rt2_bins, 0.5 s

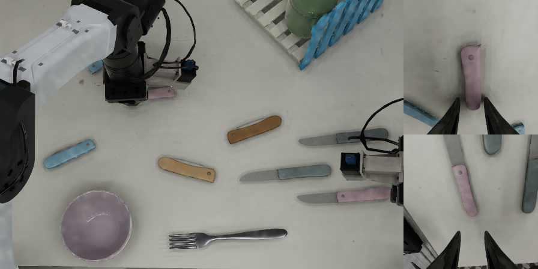R 185 -307 58, 2 -1 -100, 99 -12 2, 35. L 361 133 15, -1 1 -100, -100 -7 1, 36. Camera -2 -3 853, 32 1 -95, 1 -100 -1

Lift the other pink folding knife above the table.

0 128 128 128 128 129 128 157 128 128 130 128 128 129 255
